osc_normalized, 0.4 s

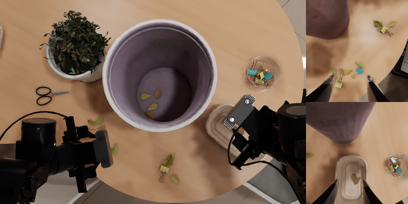R 496 -137 191, 36 40 -85, 77 -64 3, 37. L 426 203 171, 18 -44 -88, -97 -23 -8, 47. Camera 452 13 857, 13 9 -99, 4 -100 -8

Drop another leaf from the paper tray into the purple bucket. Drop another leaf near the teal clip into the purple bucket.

[0.005, -0.055, -0.274, -0.172, 0.101, 0.116, 0.14, -0.010, 0.031, -0.297, 0.155, 0.059, -0.219, -0.08]
